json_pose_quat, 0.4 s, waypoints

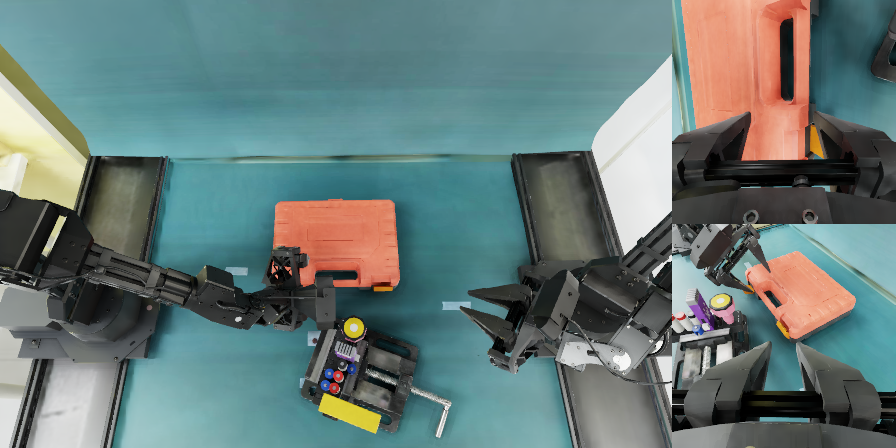R -30 -214 198, 49 76 -44, 84 -54 1, 24. L 61 66 63, 52 -34 -78, -84 0 -55, 65. Camera -202 -7 873, 42 1 -91, 0 -100 -2
{"right": {"position": [-0.030, -0.214, 0.198], "rotation": [0.252, -0.744, -0.409, -0.465], "gripper": 0.024}, "left": {"position": [0.061, 0.066, 0.063], "rotation": [0.081, -0.631, 0.703, -0.318], "gripper": 0.065}}

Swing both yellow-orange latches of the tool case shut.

{"right": {"rotation": [0.253, -0.744, -0.408, -0.464], "gripper": 0.000}, "left": {"position": [0.056, 0.067, 0.075], "rotation": [0.082, -0.631, 0.703, -0.317], "gripper": 0.053}}
